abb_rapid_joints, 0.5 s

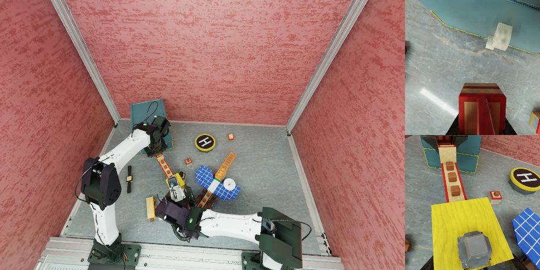R joints 76 96 61 -11 48 29, 225 66 157, 83 26 -48, 37 -92 13, 64. L joints -18 114 101 -63 -15 -53, 427 210 132, 28 18 -94, 59 -81 2, 31. Camera -78 -48 896, 63 3 -77, 6 -100 1
T_ROB_R: MoveAbsJ [75.6,96.4,61.2,-10.6,47.8,29.5], vmax, fine, tool0;
T_ROB_R: g_MoveTo 63.7;
T_ROB_L: MoveAbsJ [-18.4,114.1,100.8,-63.4,-15.2,-53.4], vmax, fine, tool0;
T_ROB_L: g_MoveTo 31.2;

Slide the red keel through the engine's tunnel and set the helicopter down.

T_ROB_R: MoveAbsJ [75.4,96.4,61.3,-9.5,47.8,29.5], vmax, fine, tool0;
T_ROB_R: g_MoveTo 22.5;
T_ROB_L: MoveAbsJ [-24.3,109.2,93.9,-64.1,-15.3,-59.2], vmax, fine, tool0;
T_ROB_L: g_MoveTo 0.0;
